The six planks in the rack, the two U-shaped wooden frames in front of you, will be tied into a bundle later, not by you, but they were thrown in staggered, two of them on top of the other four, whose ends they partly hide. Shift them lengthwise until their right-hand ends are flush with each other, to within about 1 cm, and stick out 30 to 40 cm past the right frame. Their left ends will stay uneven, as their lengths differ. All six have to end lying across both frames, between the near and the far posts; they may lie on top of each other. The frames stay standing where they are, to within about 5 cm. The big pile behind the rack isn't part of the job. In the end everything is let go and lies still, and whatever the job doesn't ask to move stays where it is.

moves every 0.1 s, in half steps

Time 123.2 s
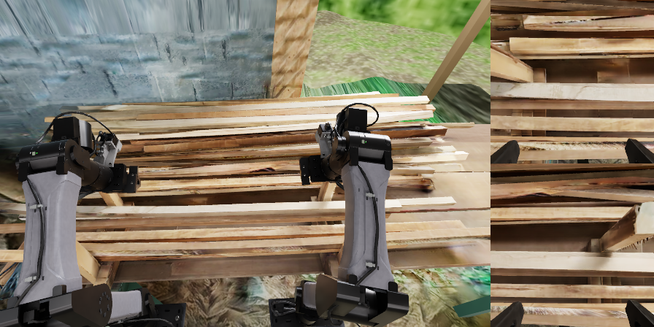C549 R548625357495587549600502508092 L414627349503591540600496502092

R496510496498514506460 L498510506496514506460
R490522493497528514460 L497522510495528512460
R487530491497540520473 L493532514491540517479
R485522491501546522493 L493538518491546521500
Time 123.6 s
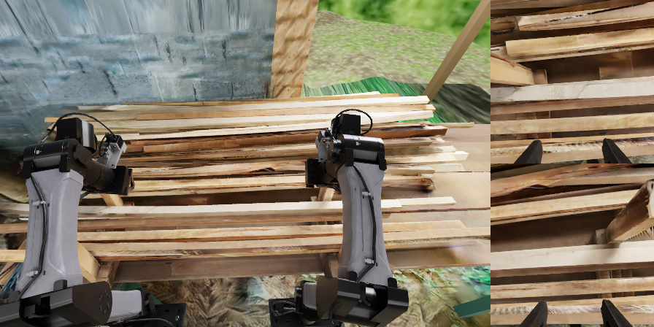C549 R547631356494589544600509497048 L414630350503593537600501491053

R485512491505550522500 L493538520491550521500
R488510493507552522500 L493536520493552522500
R488516493505554520500 L491536519493554520500
R490520493505556520500 L491536519493554520500
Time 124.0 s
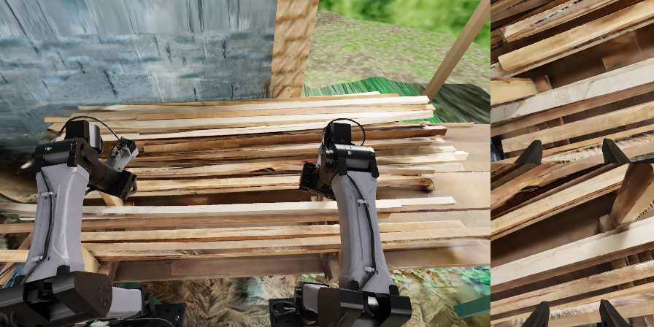C549 R545636354495590544595518474046 L413636352502595532594509468053

R490520493505556520500 L491538517493554518500
R494518492507556520500 L493538516493554518500
R494518492507556520500 L493540514493554518500
R494518492507556520500 L493540514493554516500
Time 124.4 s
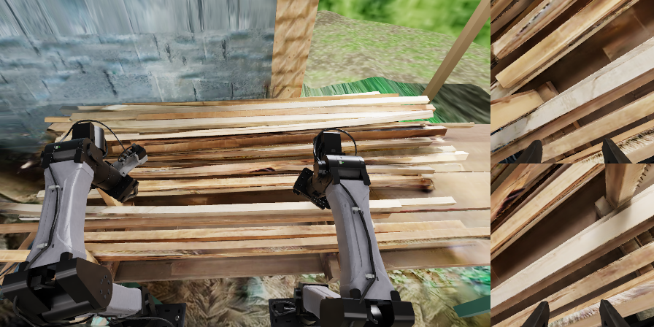C549 R544642351497590542583526451046 L413641354501596528582515445053

R494520492507556520500 L493542512493556516500
R494522492509558519500 L493540510493556514500
R493524490509558519500 L495542508493556514500
R493522490509558519500 L495542508493556512500
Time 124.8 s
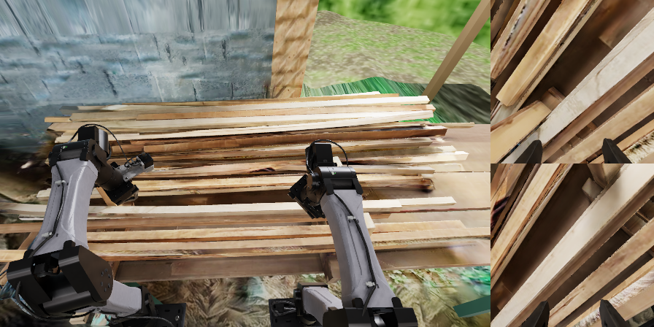C549 R542649348499591542566532432046 L412647356500597524564519426053

R496522492509558519500 L496544506493556512500
R498522492509558517500 L496544506493556510500
R497524490509558517500 L496544504493556510500
R499524490509558517500 L496544504493556508500
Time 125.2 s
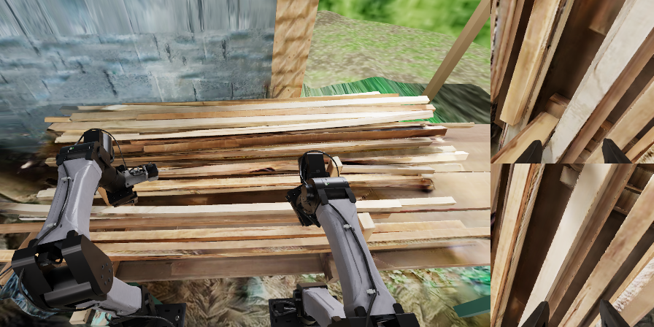C549 R541655346502591542543537418046 L411653357499598521542520411053

R499526490509558517500 L498544502492556506500
R499528490509558517500 L500544500492558506500
R499530490509556517500 L502546498492558506500
R502528492509554515500 L504544498492556504500
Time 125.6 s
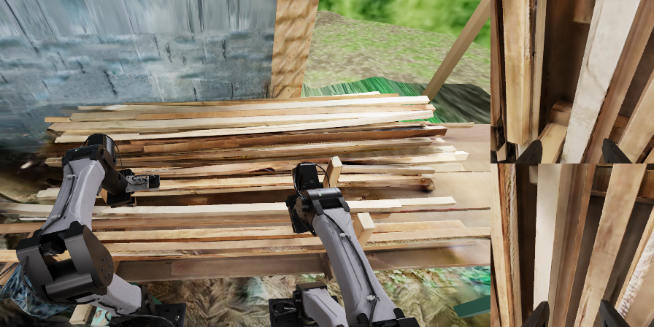C549 R541662342504591541518539410046 L410659357498598518517519403053

R504516498509542511500 L504534496492542500500
R504512502504528504500 L504532496492528497500
R506510504500516500500 L505530492490516495500
R506514500496510496500 L507532490488510493500
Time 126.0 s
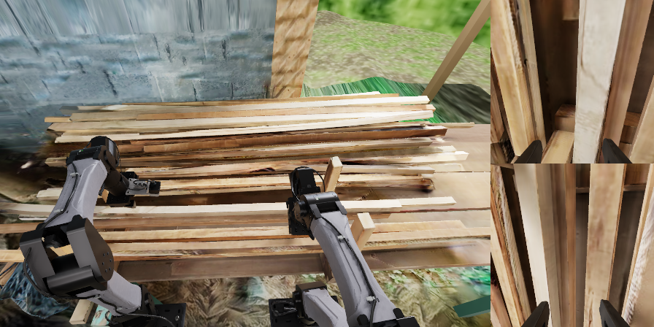C549 R541664342506591541505540409046 L409663358498599517504517402053

R506520500492506495500 L509532489487508491500
R506522498490504495500 L509530489487506491500
R506522498490504495500 L509530487487506491500
R506522496492504495500 L509530487487504491500
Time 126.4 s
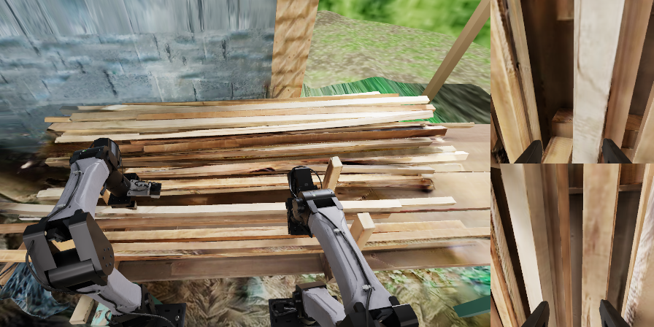C549 R541667342507593536504536407046 L409666358499599514502514401053

R506518496494504494500 L509526487489504491500
R506512496496502494500 L509520487489504491500
R506504498 L509514487491504491500
R506504498 L509512485492504493500
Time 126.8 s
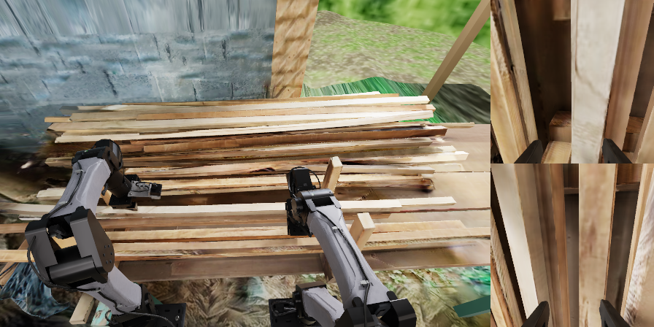C549 R541669342507594534504534406046 L409667358499599512502512401053

R506504498 L509510485494502492500
R506504498 L509508485494502492500
R506504498 L509510485494502492500
R506504498 L509510485494502492500
R506502498 L509510485494502492500
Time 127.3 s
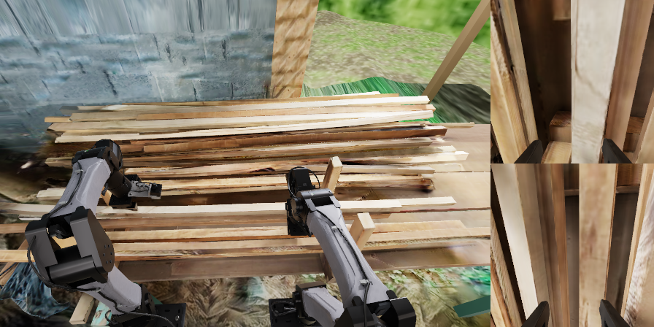C549 R541669342508594534504534406046 L409667358499599512502512401053

R504502496 L509510485494502492500
R502502496 L509508485494502492500
L509506487494502492500
L509504489494502492500
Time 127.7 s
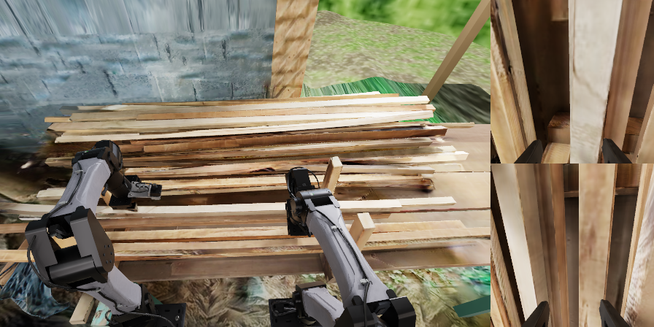C549 R541669342509594534504534406046 L409668358500599512502512401053

L509504489494502492500
L507504490494502494500
L507504490494502494500
L507504490494502494500
L507504490494500494500
L507504488494500494500
L507504488494500494500
L507504490494500494500
L507504490494500494500
R502516496490500499500 L507504488494500494500
R502534494482500497500 L507504488494500494500
R502550494474500496500 L507504490494500494500
